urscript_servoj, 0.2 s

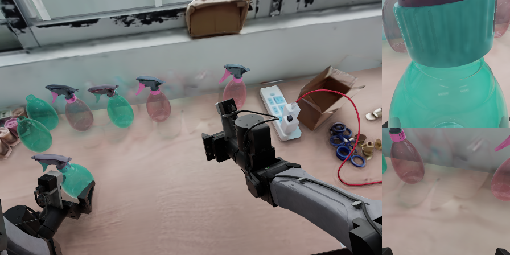R joints 13 82 39 17 0 -1, 410 -133 148, 87 20 -45, 22 -97 0, 91. L joints 26 120 25 81 47 11, 384 282 47, 90 -38 -19, -39 -92 1, 91. Camera 5 -9 713, 61 -7 -79, -16 -99 -4
servoj([0.2234, 1.4300, 0.6862, 0.2892, 0.0036, -0.0131]) # right
rq_move(3) # right
servoj([0.4577, 2.1023, 0.4346, 1.4083, 0.8256, 0.1850]) # left
rq_move(3) # left

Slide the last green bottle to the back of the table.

servoj([0.1916, 1.2413, 0.6412, 0.0820, 0.0504, 0.0028]) # right
rq_move(0) # right
servoj([0.4576, 2.1023, 0.4346, 1.4083, 0.8239, 0.1863]) # left
rq_move(0) # left
